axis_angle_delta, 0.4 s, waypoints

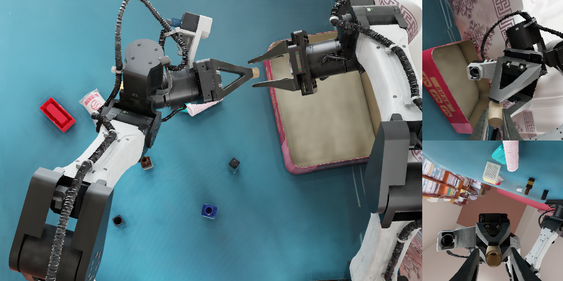R 379 -78 173, -3 94 -34, -94 -14 -31, 35. L 377 -54 174, 20 -96 -18, -27 -23 94, 16. Camera 60 19 1058, 23 -1 -97, -6 -100 0

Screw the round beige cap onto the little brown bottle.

right position: 0.1 -0.9 0.4; rotation: 0.64 -0.01 -0.77 0.2; gripper: 3.5
left position: -0.6 1.4 0.0; rotation: 0.50 0.64 0.58 3.2; gripper: 0.0
